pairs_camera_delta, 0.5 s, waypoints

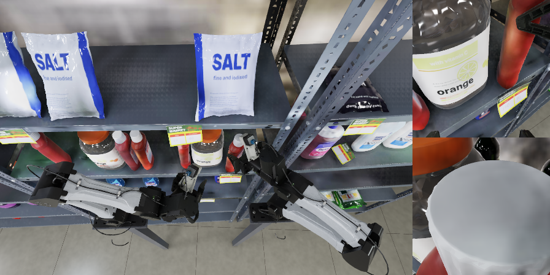R 123 47 841, -54 -45 71, 81 -49 31, 88. L -30 146 794, 49 -43 76, 85 45 -28, 60. Camera 1302, 2 -52 -86

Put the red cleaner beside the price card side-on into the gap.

R: position x=+28 y=+30 z=-19 rotation rx=-0.3 ry=+2.2 rz=+9.4 grip=+1 | L: position x=+60 y=-7 z=+12 rotation rx=+1.6 ry=+1.4 rz=+6.0 grip=+1
